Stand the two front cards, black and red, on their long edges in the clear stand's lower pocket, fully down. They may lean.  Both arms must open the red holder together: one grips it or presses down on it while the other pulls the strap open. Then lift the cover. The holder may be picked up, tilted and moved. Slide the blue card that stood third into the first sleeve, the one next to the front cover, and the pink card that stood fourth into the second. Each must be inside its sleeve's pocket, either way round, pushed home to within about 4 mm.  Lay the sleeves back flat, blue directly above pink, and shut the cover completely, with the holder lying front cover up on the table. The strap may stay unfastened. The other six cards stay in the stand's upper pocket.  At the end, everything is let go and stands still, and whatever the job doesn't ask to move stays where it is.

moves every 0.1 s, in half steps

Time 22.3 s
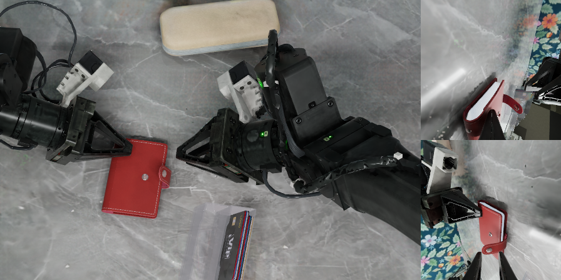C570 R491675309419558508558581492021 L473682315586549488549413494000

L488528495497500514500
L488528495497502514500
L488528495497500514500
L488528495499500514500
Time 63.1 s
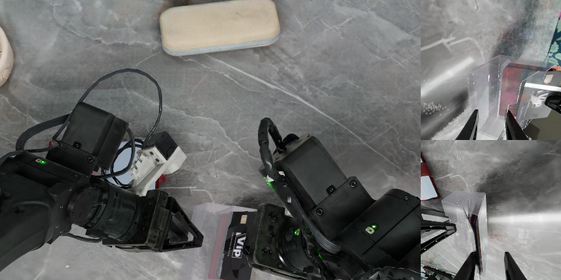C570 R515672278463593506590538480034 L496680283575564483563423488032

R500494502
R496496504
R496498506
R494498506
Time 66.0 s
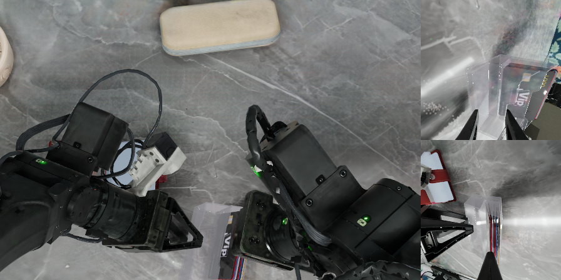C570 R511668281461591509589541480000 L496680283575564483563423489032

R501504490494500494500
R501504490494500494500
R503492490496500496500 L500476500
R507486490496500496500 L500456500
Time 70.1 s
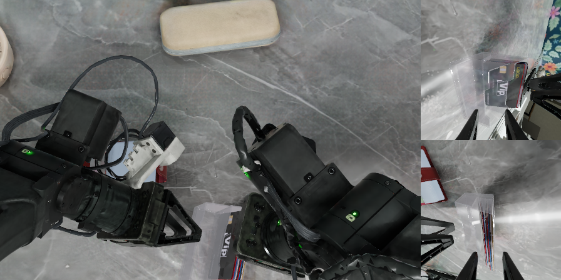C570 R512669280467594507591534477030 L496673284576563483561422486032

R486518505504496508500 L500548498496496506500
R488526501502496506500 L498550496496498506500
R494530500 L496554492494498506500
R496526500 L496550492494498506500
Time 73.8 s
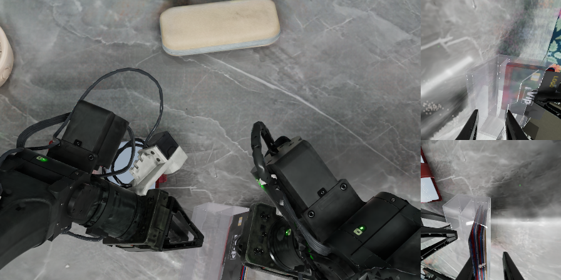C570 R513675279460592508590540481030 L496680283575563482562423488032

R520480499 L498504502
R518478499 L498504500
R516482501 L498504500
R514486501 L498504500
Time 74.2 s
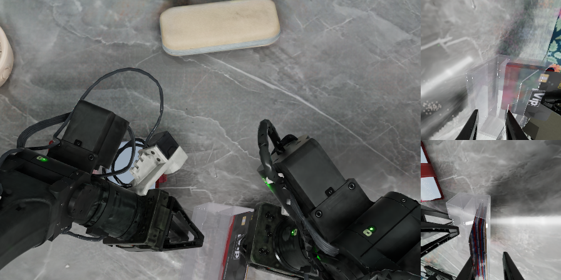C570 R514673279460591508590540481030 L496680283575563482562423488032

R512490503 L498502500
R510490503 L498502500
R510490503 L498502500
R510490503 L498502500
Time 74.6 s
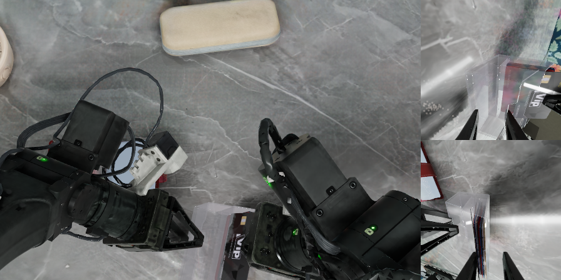C570 R514672279461592507590539481030 L496680283575564482563423488032

R508492502
R506496502
R502498504
R500500504
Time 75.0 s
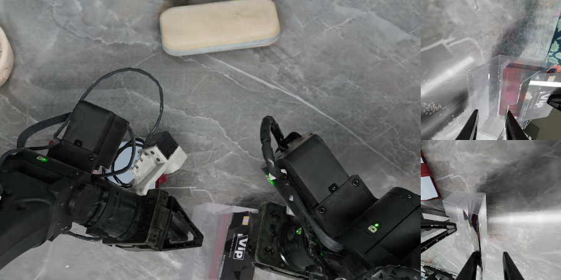C570 R515672278463593506590538480030 L496680283575564482563423488032

R500500504
R498500504
R498500504
R498500504
R498500504
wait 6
R498500502
R498498502500500502491
R496498502500500502491
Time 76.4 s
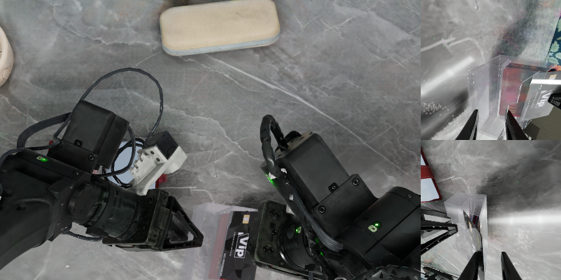C570 R515671279463592508590538480025 L496680283575564482563423488032

R496498500498500502489
R496500498498500500494
R496500498498500500492
R494502496496500500495
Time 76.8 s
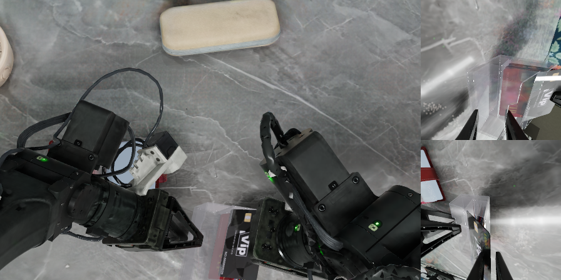C570 R515671280462592509590539480013 L496680283575564482563423488032

R492502496496500498494
R492502496
R490502495496498498490
R490504495496498500492
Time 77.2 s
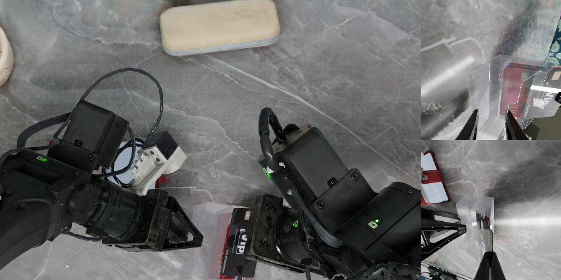C570 R513669281461591510589541481003 L496680283574564482563424488032

R492508494
R501516490492500494500
R497514490492500494500
R494512492492500494500
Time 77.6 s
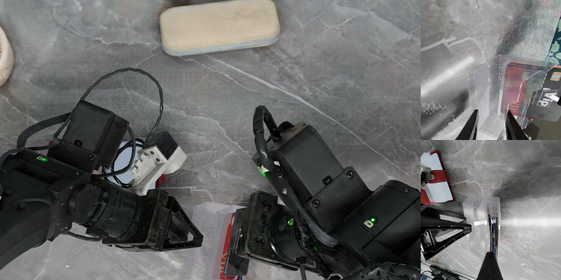C570 R512668281460591510589541481001 L496680283575564482563423488032

R494510494492500494500
R492508494494500496500
R494504494496500496500
R494500494
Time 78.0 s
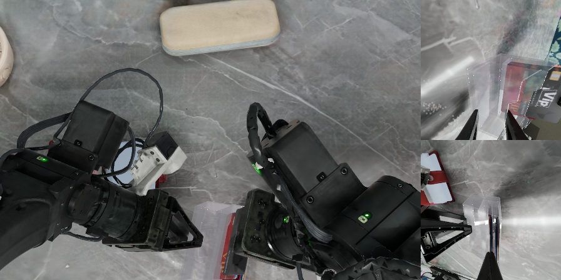C570 R512668281462592509590539480000 L496680283574564482563423488032

R498490492
R500482492
R505470490 L500484500
R509458488 L502468500
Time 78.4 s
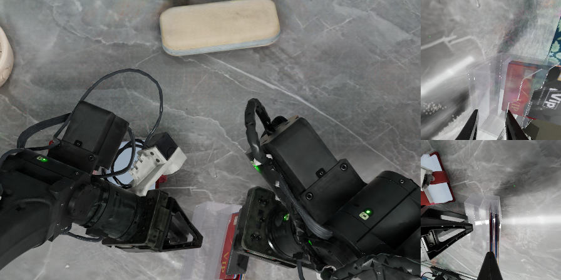C570 R512666281464593509590537479000 L495680283574564482564424489032

R507452488 L494446504
R501446488 L485428509
R484454491498496498500 L473428518506500496500
R474466493496496494500 L465440520506500496500
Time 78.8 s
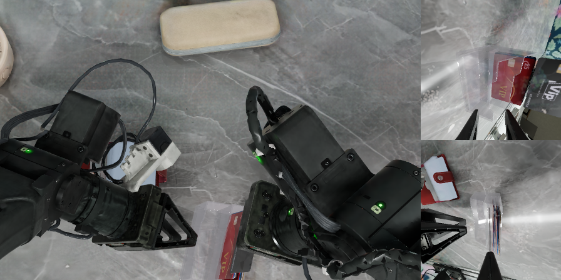C570 R512659282465593509591536479000 L493673283574565482564424490032

R468480494494498492500 L461458518
R467504490491498489500 L477472511
R471518486491498489500 L494478508504504496500
R475516489492498492500 L502480506506504494500
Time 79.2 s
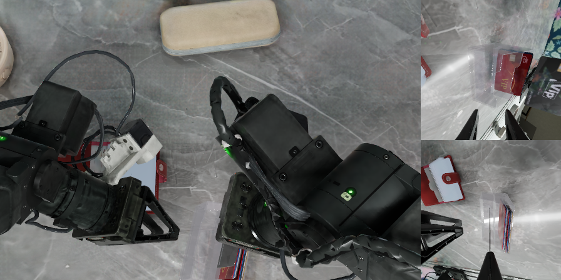C570 R508658282470595508592531478000 L489671283573565482565424491032

R478508491494498496500 L505480510506504494500
R478508493 L505480512508502494500
R478512493 L505480512506502494500
R476516493 L505482512506502494500
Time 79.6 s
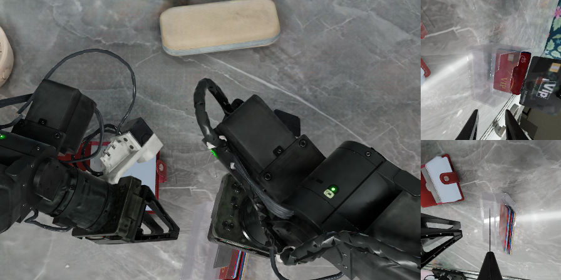C570 R507659282472596508593529478000 L489670284574565482564424489032

R474518493 L505484510504502494500
R476512495 L502490504
R478506497
R480502497
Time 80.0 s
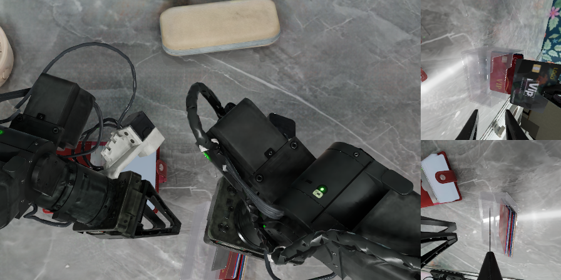C570 R507661282473596507593528477000 L489668285575564482563423488032

R480502497
R480502497
R480502497
R482502497
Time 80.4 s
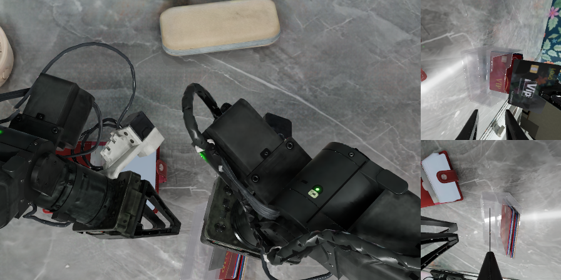C570 R505661282472596507593528478000 L489668285575564482563423488032

R488500495
R492498496
R496498498
hold
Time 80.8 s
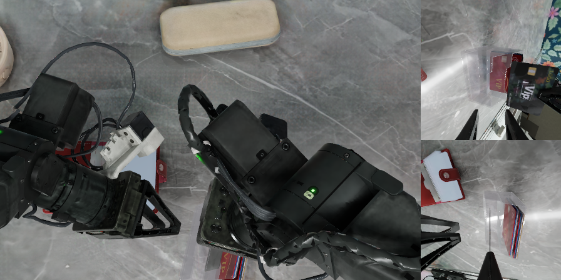C570 R504661282471596506593529478000 L489668285575564482563423488032

hold
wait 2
R498512500500500498500
R494522502500498496500
R492534502500498494500
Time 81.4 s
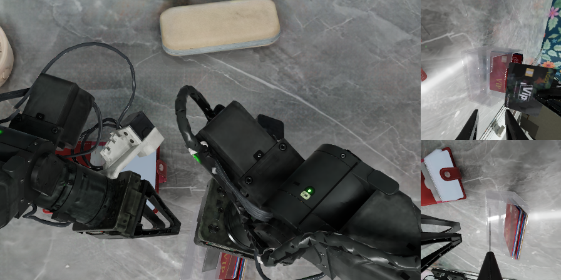C570 R503662282471596506593529479000 L489668285575564482563423488032

R492542502498498492500
R496540502500498494500
R498540504
R502538502
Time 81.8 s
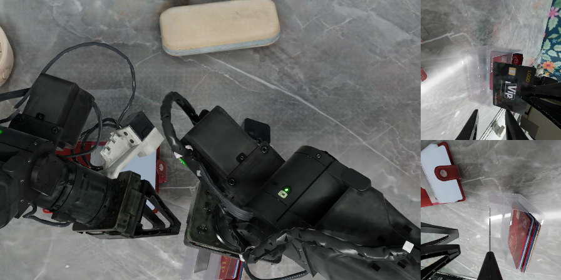C570 R501666282471596505594529480000 L489668285575564482563423488032

R506544498500500494500
R510540495498500492500
R510548495498500492500
R512554493497500490500
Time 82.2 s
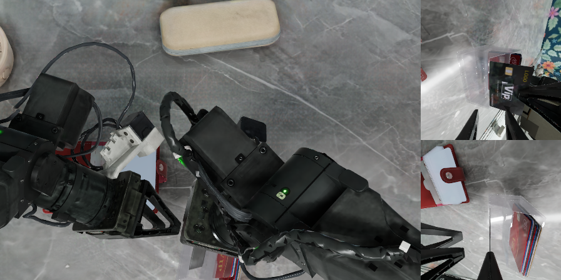C570 R499667283469595507593532481000 L489668285575564482563423488032

R515558491497502488500
R517564489495502488500
R519568487495502486500
R521574487495500484500
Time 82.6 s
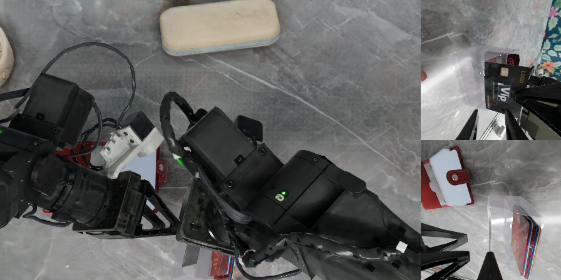C570 R498667284467594508592534480000 L489668285575564482563423488032

R525572485493500482500
R527562486493500482500
R529562484493500482500
R529562484493500482500
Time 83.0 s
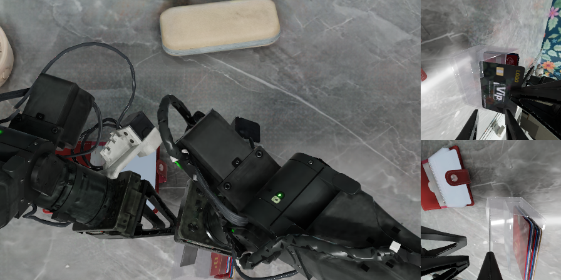C570 R497668284466594508592535481000 L489668285575564482563423488032

R529562484493500482500
R531562482491500481500
R531562482491500479500
R533562480491500479500
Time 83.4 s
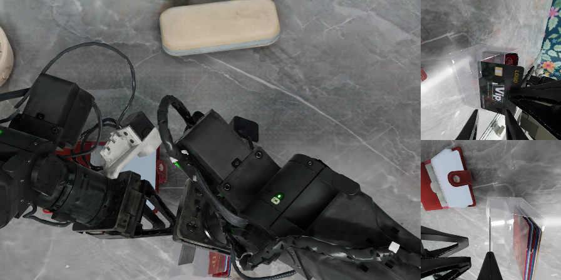C570 R497668285465593509592536481000 L489668285575564482563423488032

R533562480491500479500
R533560480491500479500
R535560480491500479500
R535560480489500479500
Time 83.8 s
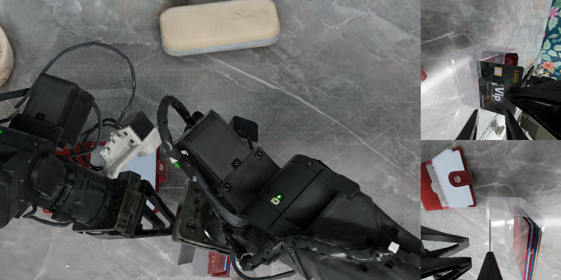C570 R496668285465593509591536481000 L489668285575564482563423488032

R535560480489500479500
R535560480489500479500
R500500500500500500500
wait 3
R504498498
R506492498
R508488496
R510482497
R514472495
R519462491
R519458491498496494500
R519456491497492490500
R514456497497488488500
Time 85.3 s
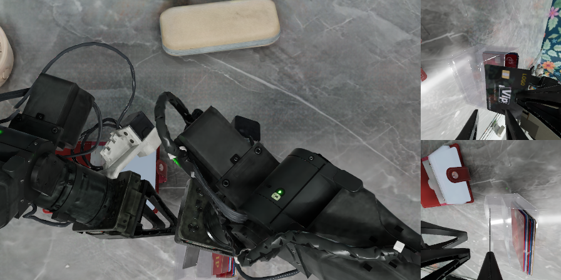C570 R497665284468594507593533482000 L489668285575564482563423488032

R512468499495486484500
R514484495495488486500
R517492491497492488500
R517488491498494494500
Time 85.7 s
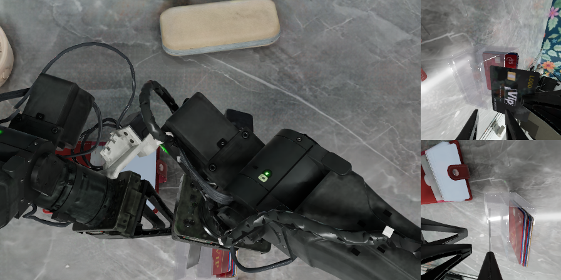C570 R498665283473596503595527485000 L489668285575564482563423488032

R510484497
R506482500
R504482500
R502482502
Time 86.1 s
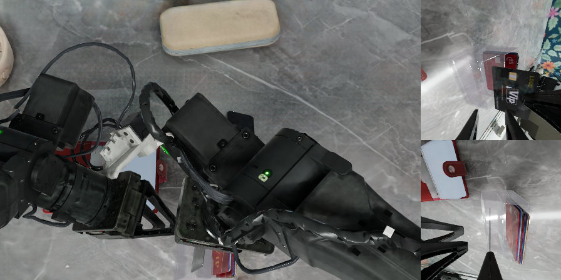C570 R499664283475597502596525487000 L489668285575564482563423488032

R502484504
R500486504
R500488502
R500490502
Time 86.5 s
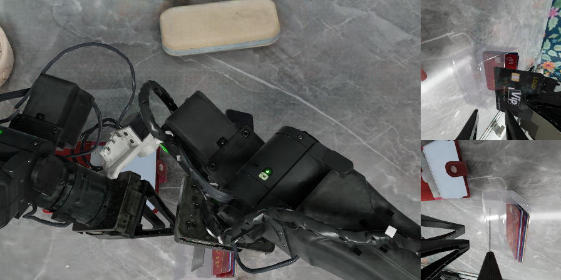C570 R499664283475597502596525487000 L489668285575564482563423488032

R502490502
R500490502
R500492502
R500492500
R500494500
hold
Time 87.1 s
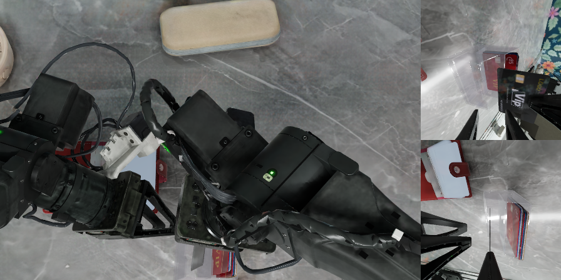C570 R499662283474596503596526488000 L489668285575564482563423488032

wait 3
R500506504500496498500
R502508506500492498500
R502510508500488498500
R502516508498486498500
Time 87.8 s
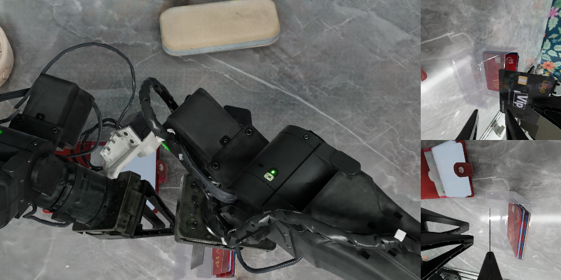C570 R499661283473596503596527492000 L489668285575564482563423488032

R502520506496488498500
R502526504496492498500
R500530500494496498500
R498534498494498498500
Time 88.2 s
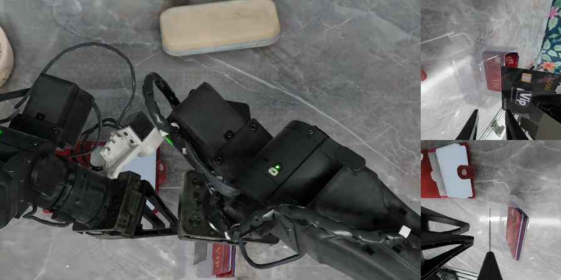C570 R499661284473596504596527495000 L489668285575564482563423488032

R498538498494498498500
R498540498494498498500
R500544496492498496500
R500546494492498496500
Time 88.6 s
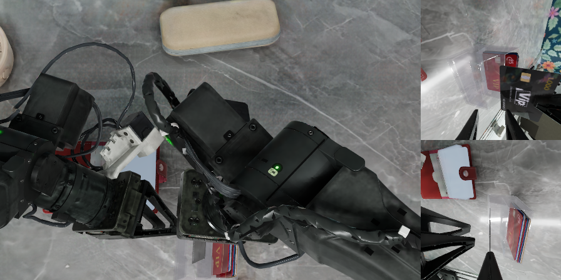C570 R499661285472596505596528495000 L489668285575564482563423488032

R500546494492498496500
R502544494492498496500
R502542494492498496500
R500540494492498496500
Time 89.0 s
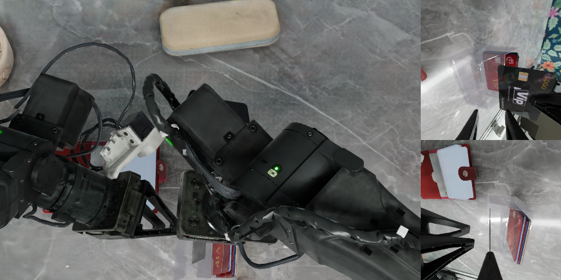C570 R499662285472596505596528495000 L489668285575564482563423488032

R502540494492498496500
R502536494492500496500
R500524496494500498500
R500508500
